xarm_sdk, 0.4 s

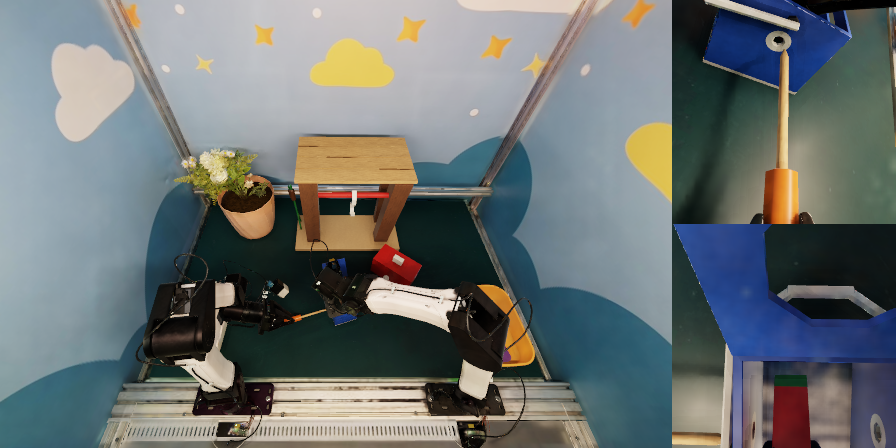R 246 29 80, 36 13 -92, 31 -95 -2, 16. L 203 177 56, 2 -90 -44, -83 -26 49, 15. Camera -105 57 884, 64 -2 -77, 0 -100 2
right.set_servo_cartesian([245.8, 28.7, 79.6, -178.9, -22.5, 17.4])
right.set_gripper_position(148)
left.set_servo_cartesian([203.1, 177.0, 56.2, 131.8, -48.7, -32.7])
left.set_gripper_position(142)

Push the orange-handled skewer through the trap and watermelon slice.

right.set_servo_cartesian([242.2, 29.4, 74.8, -179.4, -22.0, 17.5])
right.set_gripper_position(0)
left.set_servo_cartesian([210.3, 169.9, 58.1, 134.2, -48.7, -33.8])
left.set_gripper_position(0)
